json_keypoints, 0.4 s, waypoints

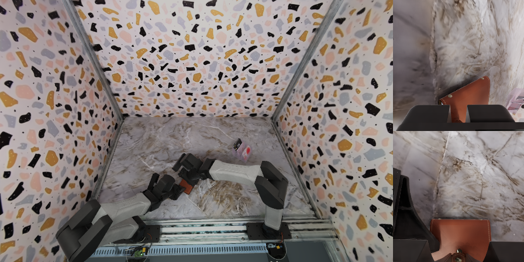R 226 62 54, 26 44 -86, 86 -51 0, 18. L 198 95 33, 59 -38 -72, 61 -37 70, 0. Camera -133 61 883, 66 -4 -75, -3 -100 3
{"right": {"points": [194.9, 9.9, 157.7, 209.9, 72.1, 54.4, 242.9, 52.6, 54.6]}, "left": {"points": [128.0, 140.4, 119.1, 204.5, 91.1, 40.3, 192.2, 98.4, 26.3]}}

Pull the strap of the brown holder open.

{"right": {"points": [169.5, -31.7, 123.1, 209.5, 55.7, 50.5, 226.7, 45.5, 50.5]}, "left": {"points": [124.5, 143.8, 112.2, 198.5, 96.8, 29.6, 185.9, 104.8, 16.2]}}
